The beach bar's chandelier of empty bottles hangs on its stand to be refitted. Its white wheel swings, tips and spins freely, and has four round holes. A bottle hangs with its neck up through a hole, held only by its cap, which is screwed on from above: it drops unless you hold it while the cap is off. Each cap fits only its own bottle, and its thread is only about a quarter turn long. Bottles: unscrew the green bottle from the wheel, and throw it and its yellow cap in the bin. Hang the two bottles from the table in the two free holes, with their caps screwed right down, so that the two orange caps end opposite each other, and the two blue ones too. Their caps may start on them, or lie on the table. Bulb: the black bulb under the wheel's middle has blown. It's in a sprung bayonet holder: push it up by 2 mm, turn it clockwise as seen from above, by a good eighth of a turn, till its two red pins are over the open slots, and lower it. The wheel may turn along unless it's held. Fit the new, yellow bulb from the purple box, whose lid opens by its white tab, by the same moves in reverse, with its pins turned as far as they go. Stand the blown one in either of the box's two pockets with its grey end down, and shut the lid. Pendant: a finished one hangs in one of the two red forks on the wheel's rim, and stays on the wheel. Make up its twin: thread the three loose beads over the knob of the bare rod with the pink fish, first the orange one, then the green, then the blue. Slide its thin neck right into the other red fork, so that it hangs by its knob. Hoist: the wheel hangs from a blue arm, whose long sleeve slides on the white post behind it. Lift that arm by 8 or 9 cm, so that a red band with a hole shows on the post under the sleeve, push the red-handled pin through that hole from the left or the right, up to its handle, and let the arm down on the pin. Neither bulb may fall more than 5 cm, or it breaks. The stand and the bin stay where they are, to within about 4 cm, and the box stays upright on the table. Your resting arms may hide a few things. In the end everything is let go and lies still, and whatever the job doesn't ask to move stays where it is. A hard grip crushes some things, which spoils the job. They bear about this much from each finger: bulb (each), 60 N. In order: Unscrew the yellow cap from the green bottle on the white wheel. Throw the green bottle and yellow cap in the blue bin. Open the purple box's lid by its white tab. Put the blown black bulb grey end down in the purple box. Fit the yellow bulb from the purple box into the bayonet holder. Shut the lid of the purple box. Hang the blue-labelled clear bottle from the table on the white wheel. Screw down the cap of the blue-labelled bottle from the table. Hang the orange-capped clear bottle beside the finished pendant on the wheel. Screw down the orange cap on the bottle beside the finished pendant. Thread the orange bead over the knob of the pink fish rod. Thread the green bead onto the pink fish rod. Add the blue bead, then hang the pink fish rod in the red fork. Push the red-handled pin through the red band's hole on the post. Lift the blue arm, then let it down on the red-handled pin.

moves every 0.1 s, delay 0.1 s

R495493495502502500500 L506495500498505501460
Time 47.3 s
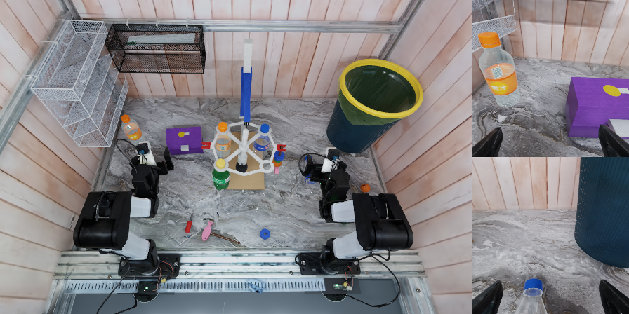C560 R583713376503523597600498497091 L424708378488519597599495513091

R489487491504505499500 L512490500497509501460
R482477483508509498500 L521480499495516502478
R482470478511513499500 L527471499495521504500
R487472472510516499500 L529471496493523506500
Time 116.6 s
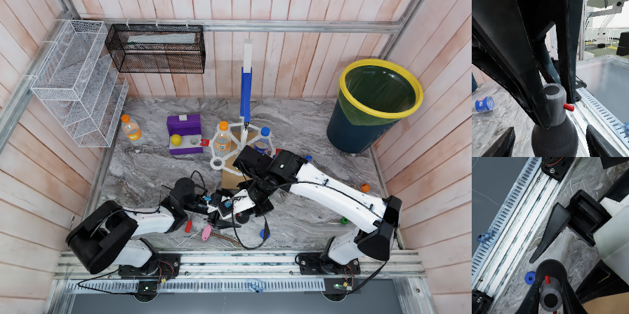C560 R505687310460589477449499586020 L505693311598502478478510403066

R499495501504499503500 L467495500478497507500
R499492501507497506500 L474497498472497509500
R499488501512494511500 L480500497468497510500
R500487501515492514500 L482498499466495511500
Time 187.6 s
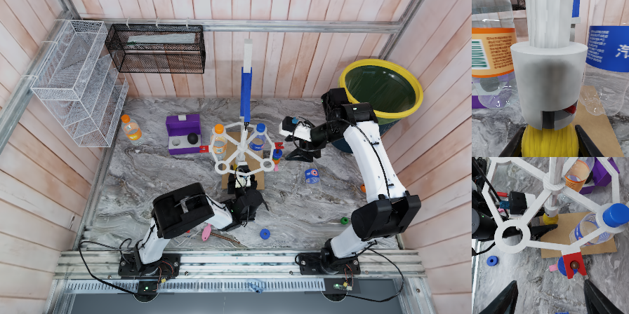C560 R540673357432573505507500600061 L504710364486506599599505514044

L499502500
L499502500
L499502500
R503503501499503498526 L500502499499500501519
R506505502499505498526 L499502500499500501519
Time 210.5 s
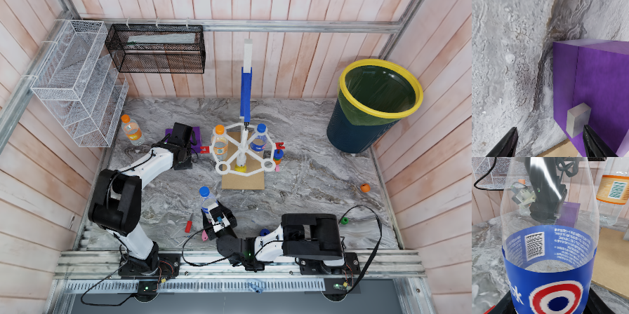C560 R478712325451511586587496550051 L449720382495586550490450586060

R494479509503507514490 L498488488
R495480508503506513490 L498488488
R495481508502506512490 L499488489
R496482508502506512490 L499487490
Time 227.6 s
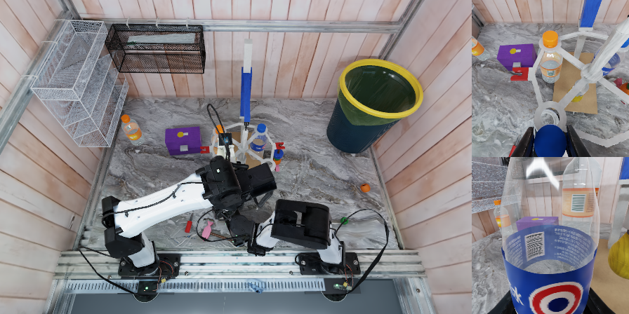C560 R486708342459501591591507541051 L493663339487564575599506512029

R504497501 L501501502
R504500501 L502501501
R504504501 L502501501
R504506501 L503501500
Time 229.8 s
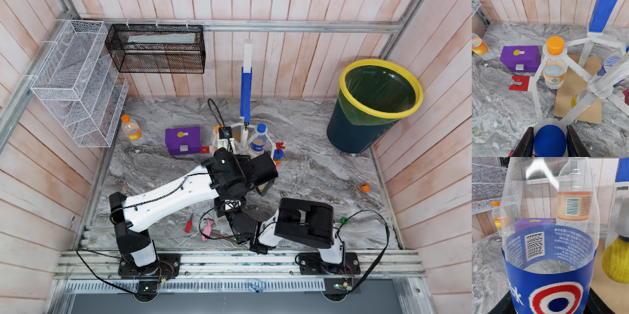C560 R487708343459501591591507541051 L492665345481564574598507519029

R499487501 L498503499
R500485501 L498502499
R500486501 L498502499
R499487501 L498502499
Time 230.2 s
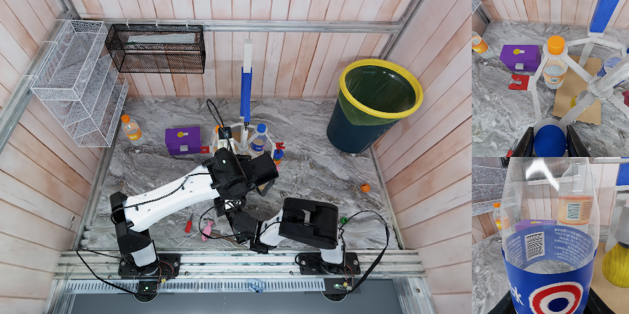C560 R487705343458501591591507542051 L492665345481564574598506521029

R499488501 L498502499
R499490501 L498502499
R499493501 L498502499
R499495501 L499502500
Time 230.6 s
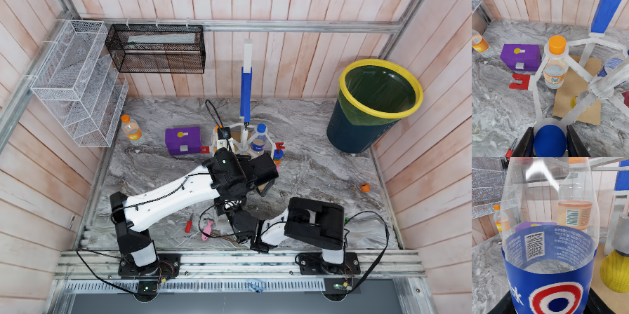C560 R487703343458501591591507542051 L492665345480565574598505522029

R499495501
R499495501
R499495501
R499495501
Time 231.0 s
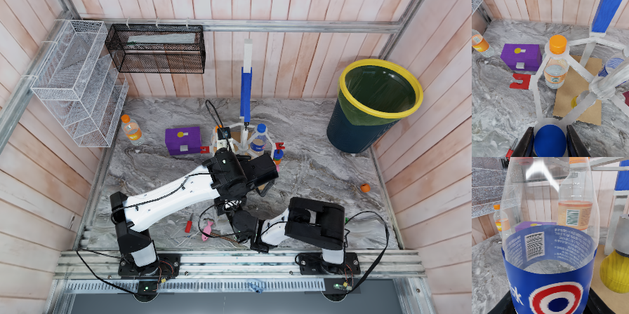C560 R487703343458502591591507542051 L492666344480565574597506522029

R499495500
R500497500
hold
hold
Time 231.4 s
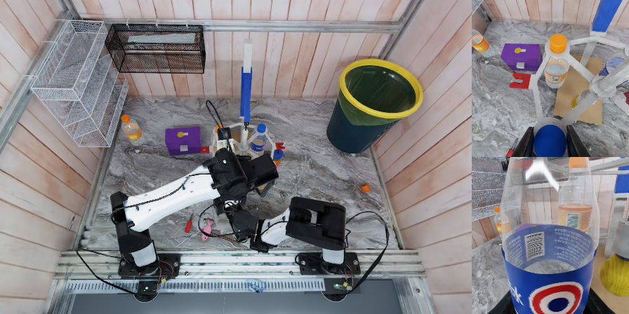C560 R487702343458501591591507542051 L492666344480565574597506522029

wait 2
L499501500
L499502500501500500500
L499503500502499500500
L500502500503499499500
L500501500503498498500
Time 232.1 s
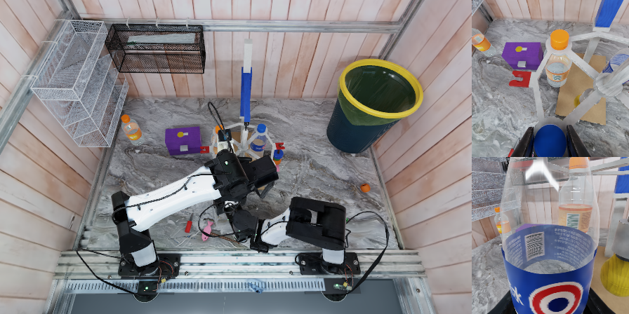C560 R487702343458501591590507542051 L491668344478565573597509522029

L500500500503497498500
L500498500503497497500
L500498500503498498500
L500498500503499499500
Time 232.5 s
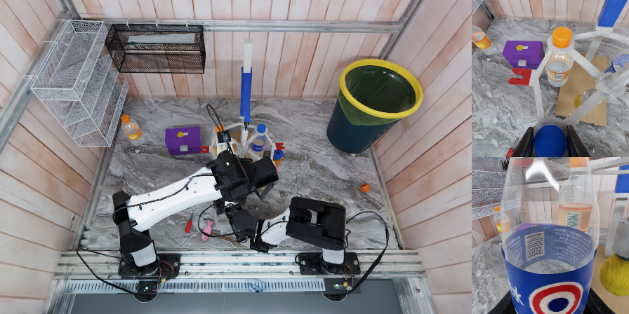C560 R487702343458501591591507542051 L491669344477565573597507524029

L500498500
L501497500
L500497500
L500497500
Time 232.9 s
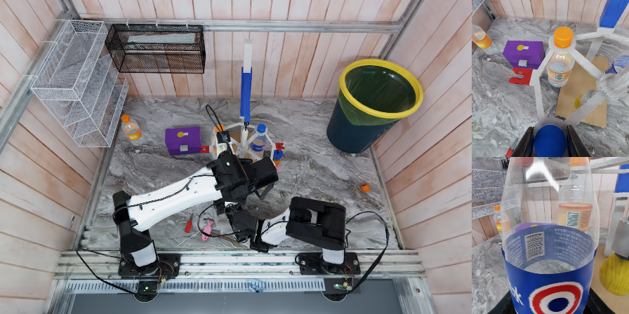C560 R487702343458501591591506542051 L491669344477564573597507525029

L500497500
L500497500
L500497501
L500498501
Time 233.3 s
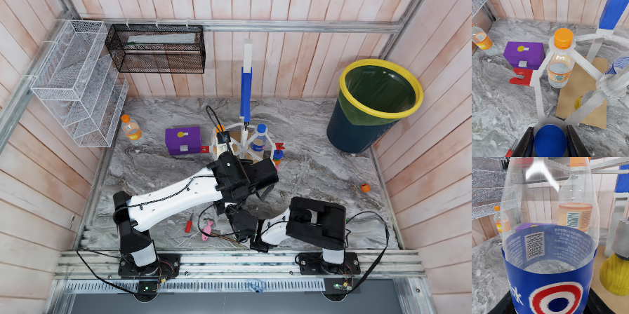C560 R487702343458501591591507542051 L491669344476563574597507525029

L500498501
L500498500
L500498500
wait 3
L500499499499504499500
L501500499499509499500
L502502498499516499500
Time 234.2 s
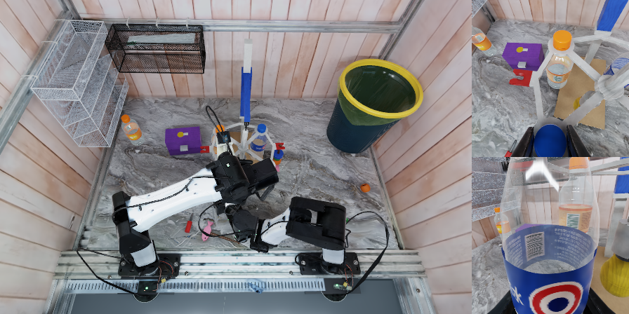C560 R487702343458501591591507542051 L491669344478563575597505524029

L503503498498522500500
L505503499496526501500
L507504500495528501500
R502502501 L508504500495529502500
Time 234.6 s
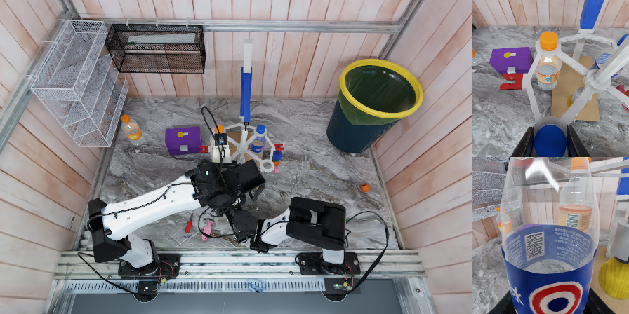C560 R487701343457500590590507543051 L491668343494562578600503506029

R502502502 L509504500496530502500
R502502502 L509504500497531502500
R502502501 L509504500497532502500
R502502501 L509504499498532502500
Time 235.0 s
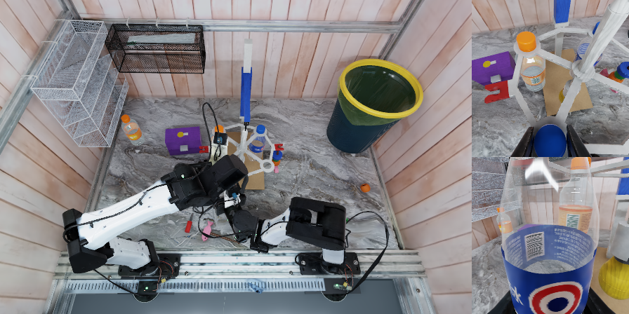C560 R486701343457500590590507543051 L491669343515564575598501480029

R502502501 L509503499498532502500
R502502501 L509503498499532502500
R502501501 L509502498499532502500
R501501501 L508502497500533501500
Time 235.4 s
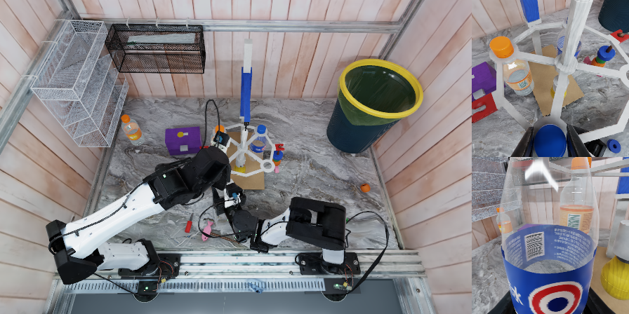C560 R487702343457501590590507543051 L492669343534566567589500454029

L508502497500533501500
R497498499499498502490 L500500500500500500500
R494496497499496504490 L500500500500500500500
R494496497499496504490 L498500502
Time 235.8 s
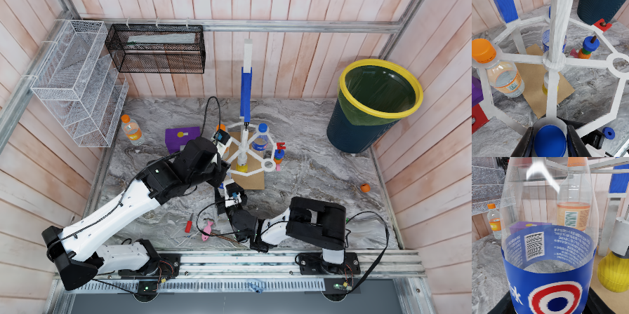C560 R488703344461502592592504539052 L493670343545566560582496443029

R495497498500496503490
R496497499500497502490
R497497499500497501490
R497497499
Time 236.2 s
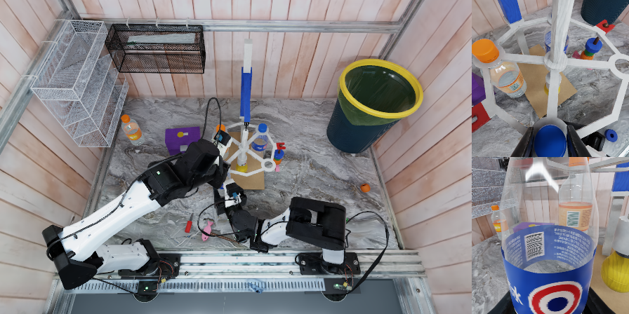C560 R488703344459502591591507540052 L493670343544566561583497444029

R498497499
R498497498
R498497498
R499497498
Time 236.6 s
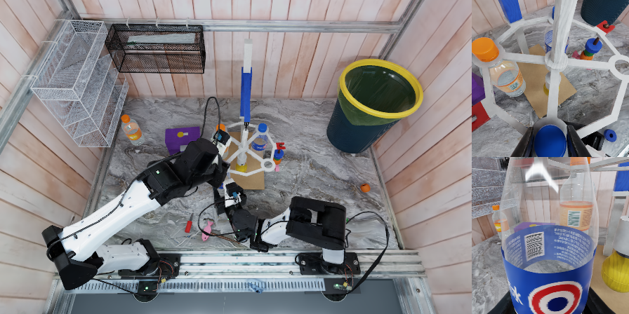C560 R488703344459502591591507541052 L492670344544566560583496444029

R499497499
R499498499
R499498499
R500498499
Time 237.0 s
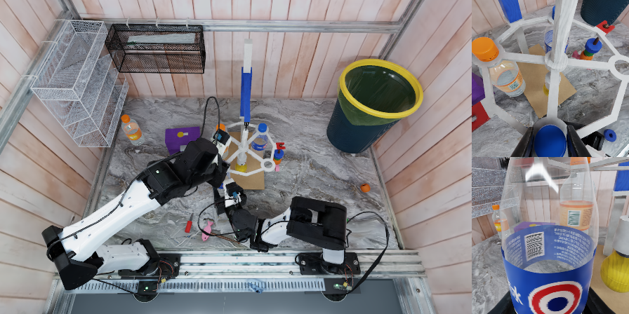C560 R488703344459502591591507541052 L492670344544566560583496444029

R500498499
R500498500
R500498500
R500498500
R500498500
R500498500
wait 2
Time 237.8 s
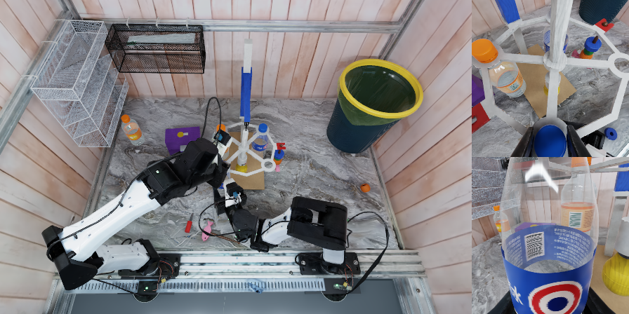C560 R487702344458502591591507542052 L493671343545567560582497442029

hold
hold
hold
hold
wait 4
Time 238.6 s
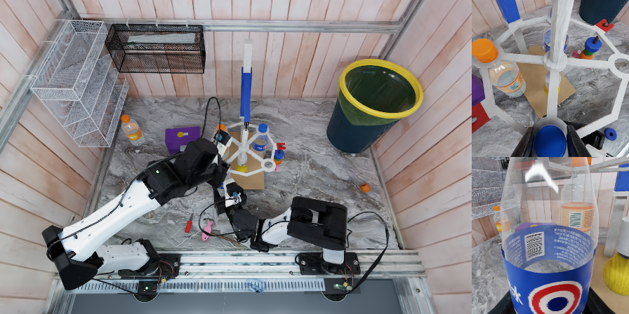C560 R487702344458502591591508542052 L493670343545566560582496443029

hold
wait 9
L500500500500505501500
L501500499501509501500
L502500499501517501500
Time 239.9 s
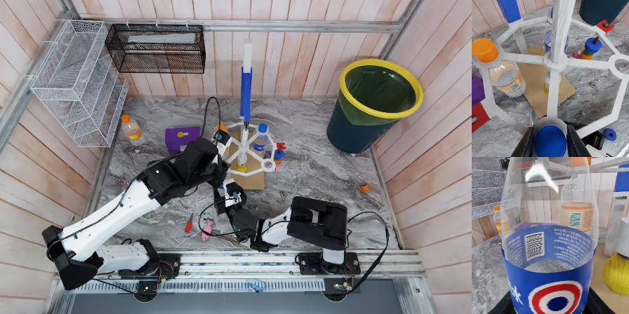C560 R488702344458502591591507542052 L493670343545566559582496442029

L502500498501522502500
L502500498501527501500
L503500497502529501500
L503500496501530501500
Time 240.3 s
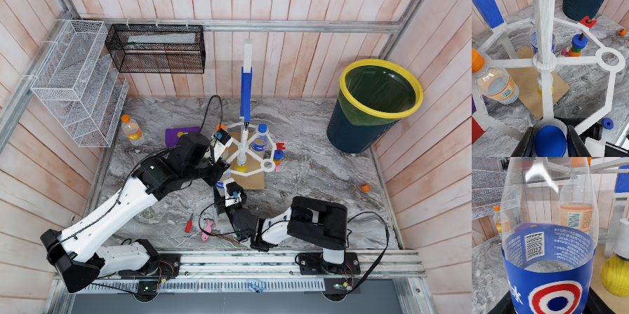C560 R487702344458502591590507542052 L493670343556566550570495429029

L503500496501530501500
L503500496501530501500
L503500495501531500500
L503500495501531499500
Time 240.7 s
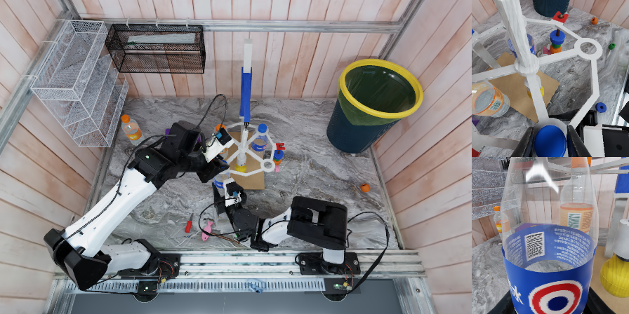C560 R487702344458501591590507542052 L493670342567566533549493413029

L502499494501531499500
L502499493501531498500
L501499493501531498500
L501498493501531497500
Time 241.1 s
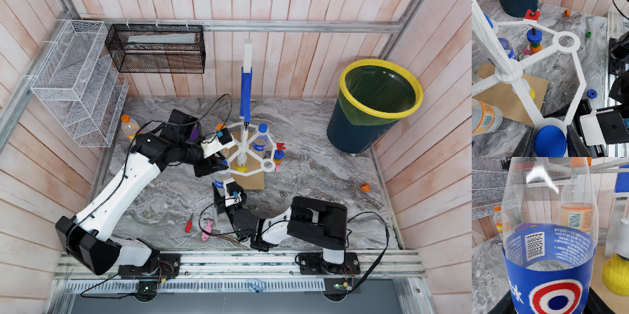C560 R487702344458502591590507542052 L493670342574567512524492403029

L500498492501531497500
L500498491501530496500
L499497491501530495500
L499497491501527495500
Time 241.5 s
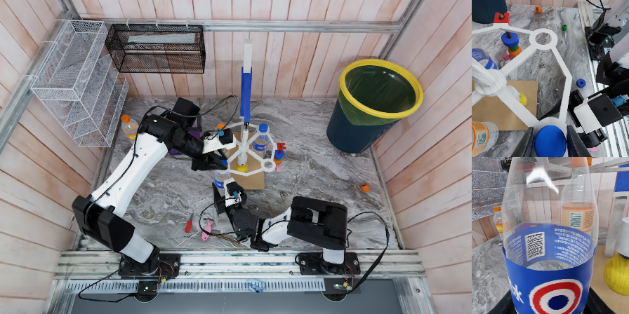C560 R488702344458502591590508542052 L492670342574566491497491400029

L499497491500524495500
L499497492500517495500
L500500500500500500500
R498499499 L500500500500500500500
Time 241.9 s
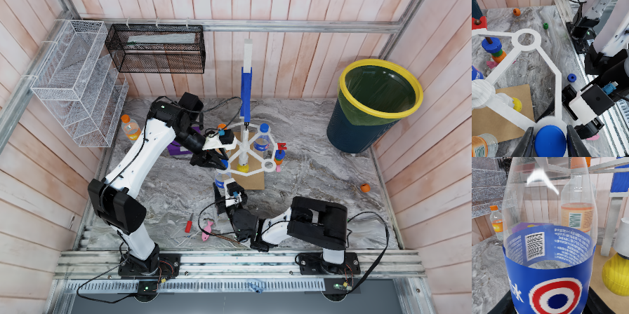C560 R488702344460502592591506540052 L492671341572565478480490403029

R497499499
R498499500
hold
hold
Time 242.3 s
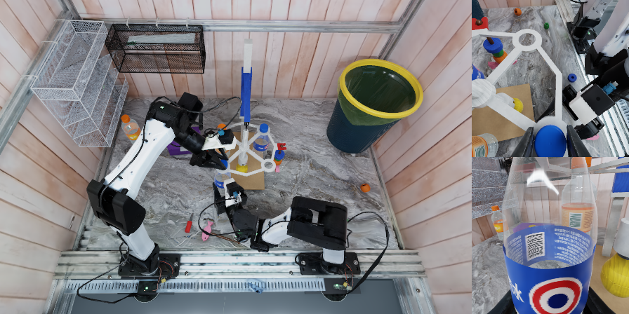C560 R488702344459502591591507541052 L492670341572566479481490402029

hold
hold
hold
hold
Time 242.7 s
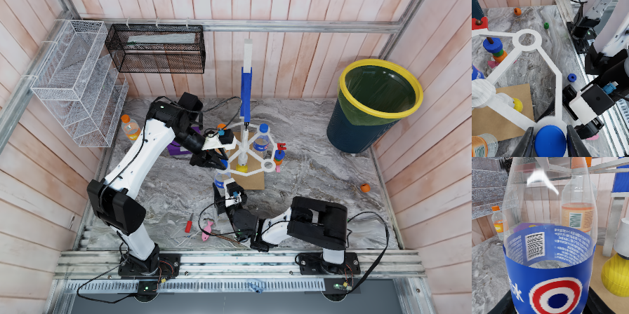C560 R488702344459502591591507541052 L492670341572566479481489402029

hold
hold
hold
hold
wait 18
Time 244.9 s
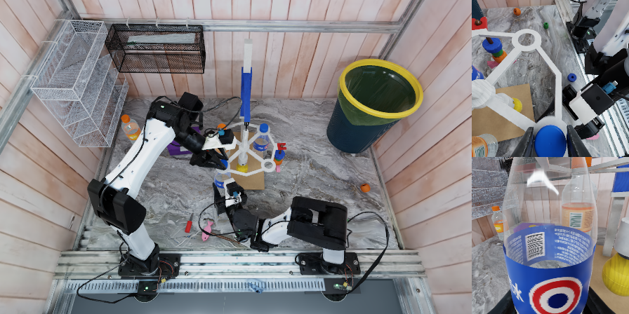C560 R488702344459502591591507541051 L492670341572566478480490403029

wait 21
L500499500499502499500
L500497500499504498500
L500496499499505497500
L500494498499507496500
R499498499 L500493497500505497500
R499498498 L500494497500504497500
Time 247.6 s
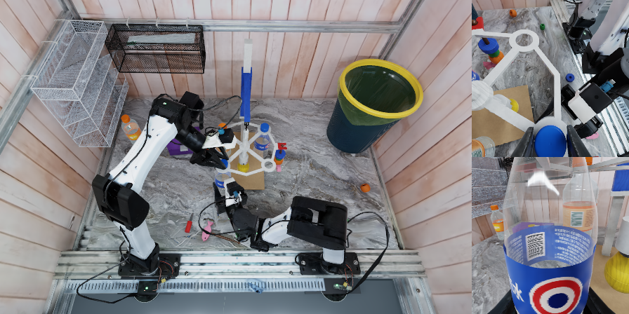C560 R488703344459502591591507541051 L492671342572564474476488404029

R499498499 L500494498501502497500
R499499499 L500494498
R499498499 L500494498
R499499499 L500494498
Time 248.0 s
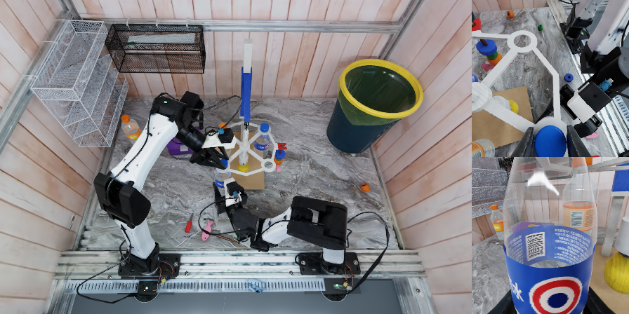C560 R488703344459502591591506541051 L492671342572564473474488404029

R499499499 L500494498
L500494498
L501495499
L501495499
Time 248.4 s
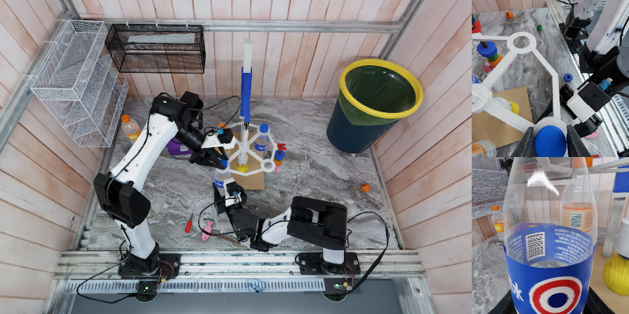C560 R488702344459502591591507541051 L492670341572564472473488404029

L501496500
L501496500
L502497500
L502497500
R501501501 L502497500
R501501500 L501497500
R501501500 L501497501
R501501501 L501497501
R501501501 L501497500
R501502501 L501497500
R501501501 L501497500
R501502501 L501498500
R501502501 L501498501
R501502501 L501498500
R501502501 L501498500
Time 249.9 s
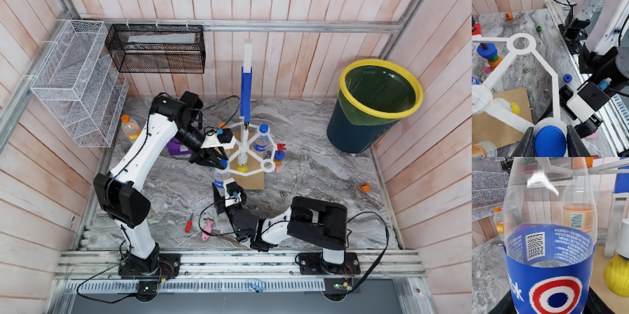C560 R487702344458501591591508542051 L492670341572563472473488404029

R501502501 L501498500
R501502500 L501498500
R501502500 L501498500
R501502500 L501498500
R501502500500501499529 L501498500500500500514
R501502500500501499529 L501498500500500500512
R502502501500501499524 L499499500500499501508
R505512500499501494500 L495506497498499505500
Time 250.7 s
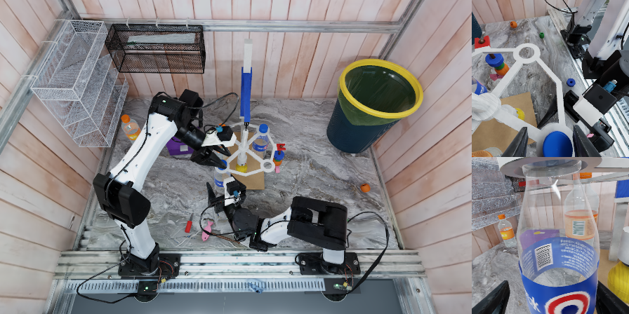C560 R486698344457497590590513543078 L493668343576560474472493404041

R506517500498501492500 L493508495496499506500
R505517500498501492500 L493508495496499506500
R505517500498501492500 L493508495497499506500
R507514495499501493500 L492500497497494506500
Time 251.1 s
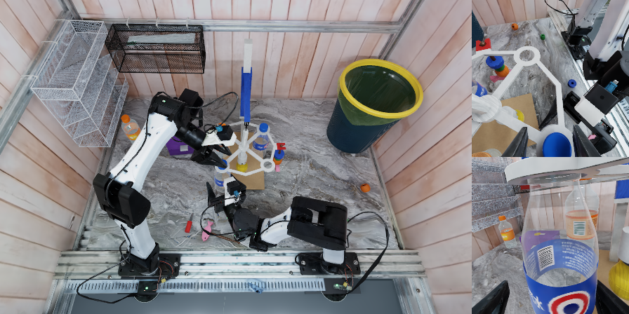C560 R486699344457498590590512543079 L493668343576560474472493404041

R508510490499501495500 L491492499498490504500
R509505485499501497500 L487483504499483502540
R509500482 L483480510500478500540
R511495482 L476487521501474499529
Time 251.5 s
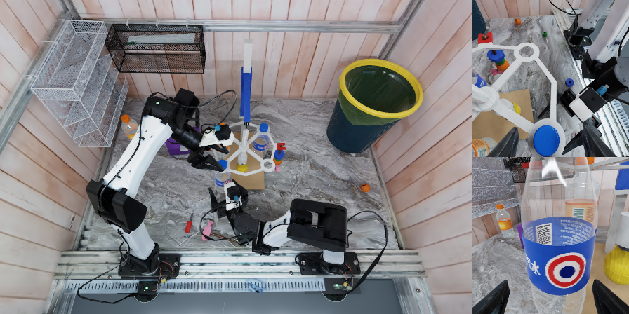C560 R488703340457502590590507543079 L491664341576562480482490402069

R512492483501502503500 L472495530503472498509
R513492483500503503477 L470503536503472498505
R513491483499503503477 L470504538505472497500
R516488481496505503487 L470504539506473497500
